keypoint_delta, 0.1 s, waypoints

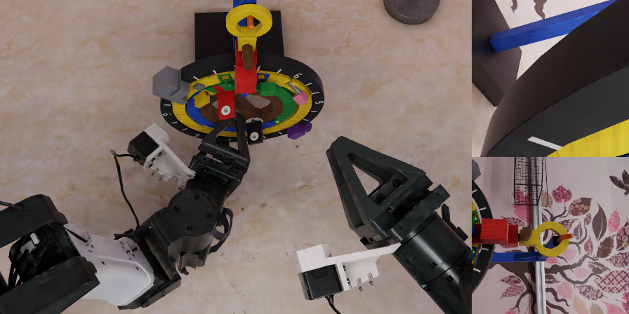R 105 502 211, -65 -15 75, 4 -98 -17, 29. L -11 717 336, 28 11 95, 30 -95 2, 62. Camera 845, 0 92 39, 100 0 0

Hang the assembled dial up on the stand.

R500500500499505500501496500 L500502500507486500492521498
